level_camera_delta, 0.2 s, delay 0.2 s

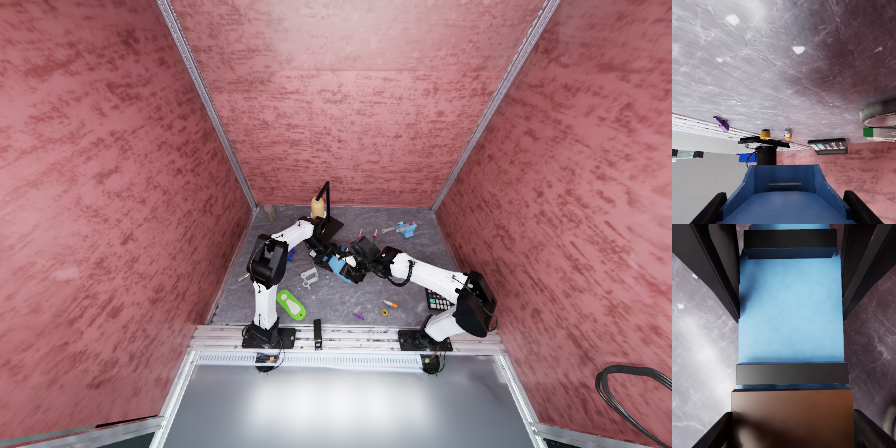R 71 741 366, -42 87 25, 51 -1 86, 67. L 4 764 407, 62 70 -37, 51 0 86, 68. Camera 873, 1 77 64, 100 -1 0

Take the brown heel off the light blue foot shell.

R519502490499500500459 L498501501501500501459
